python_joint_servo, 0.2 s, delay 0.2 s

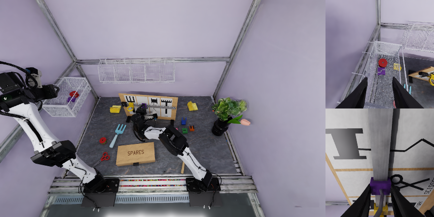R joints 52 137 95 42 60 90, 481 72 175, 99 -15 0, 0 1 -100, 38. L joints 40 105 140 -69 25 16, 388 525 438, 85 15 -50, 17 -99 -1, 50. Camera -120 -66 886, 63 0 -77, -1 -100 -1
right.servo_j([0.914, 2.397, 1.657, 0.738, 1.045, 1.579])
right.gripper.move(0.038)
left.servo_j([0.693, 1.828, 2.444, -1.204, 0.445, 0.286])
left.gripper.move(0.050)

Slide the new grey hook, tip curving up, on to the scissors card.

right.servo_j([0.912, 2.402, 1.668, 0.727, 1.013, 1.580])
right.gripper.move(0.035)
left.gripper.move(0.049)
